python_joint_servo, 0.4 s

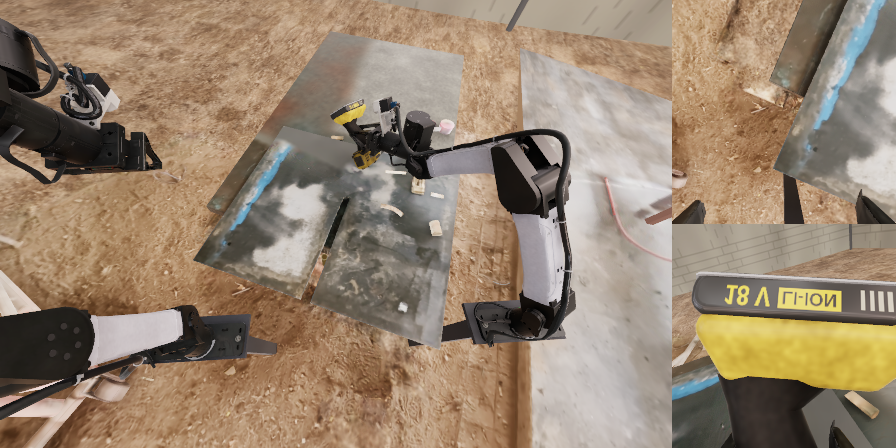R joints 26 137 90 40 -26 10, 547 -25 151, 60 79 -11, 76 -61 -22, 44. L joints 14 78 97 -85 6 10, 272 428 317, 43 0 -90, 4 -100 1, 82. Camera -48 83 648, 49 -5 -87, -5 -100 2
right.servo_j([0.457, 2.393, 1.565, 0.699, -0.457, 0.169])
right.gripper.move(0.044)
left.servo_j([0.237, 1.361, 1.701, -1.488, 0.109, 0.181])
left.gripper.move(0.082)

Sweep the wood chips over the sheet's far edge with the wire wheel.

right.servo_j([0.459, 2.278, 1.561, 0.685, -0.483, 0.177])
right.gripper.move(0.000)
